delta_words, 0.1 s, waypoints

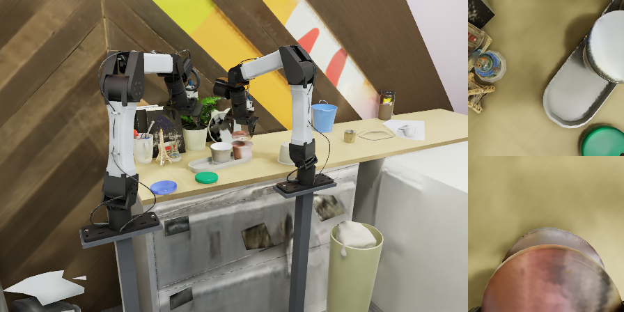R 32 441 1415, 10 95 29, 92 2 -39, 81. L -170 366 1305, 14 89 43, 95 0 -32, 91. Camera 555, 0 36 93, 100 0 0

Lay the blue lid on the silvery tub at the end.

R right 2 down 15 away 1 tipnear 1 tipright 1 close 20 L right 0 tipaway 1 open 1
